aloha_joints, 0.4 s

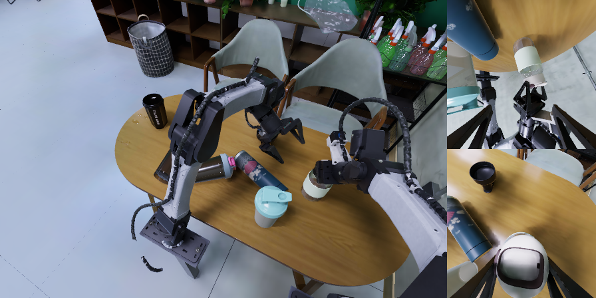R joints 16 83 61 -34 -7 -10, 355 -115 150, 50 26 -82, 47 -88 1, 66. L joints -15 115 101 -72 52 -76, 351 5 190, -15 -78 -61, 88 -38 27, 92. Camera -119 3 714, 56 28 -78, 46 -89 0
[-0.255, 2.002, 1.769, -1.257, 0.916, -1.328, 0.99, 0.273, 1.455, 1.063, -0.585, -0.114, -0.178, 0.71]

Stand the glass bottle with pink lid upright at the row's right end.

[-0.255, 2.002, 1.769, -1.257, 0.916, -1.328, 1.00, 0.273, 1.445, 1.217, -0.760, -0.115, -0.180, 0.47]
